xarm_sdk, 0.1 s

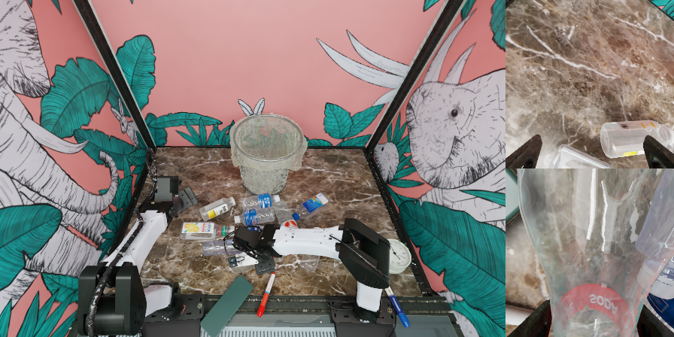R 159 20 37, 17 4 -98, 95 26 18, 72. L 329 323 135, 60 9 -80, 47 -84 26, 91. Camera -118 50 884, 64 0 -77, 1 -100 1
right.set_servo_cartesian([158.8, 19.6, 37.0, 169.7, 0.2, 105.0])
right.set_gripper_position(677)
left.set_servo_cartesian([329.2, 322.8, 135.4, 162.0, -33.1, 39.2])
left.set_gripper_position(850)

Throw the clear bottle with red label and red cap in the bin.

right.set_servo_cartesian([160.8, 13.5, 31.0, 169.8, 0.7, 104.4])
right.set_gripper_position(483)
left.set_servo_cartesian([293.2, 315.1, 133.1, 162.7, -15.5, 56.1])
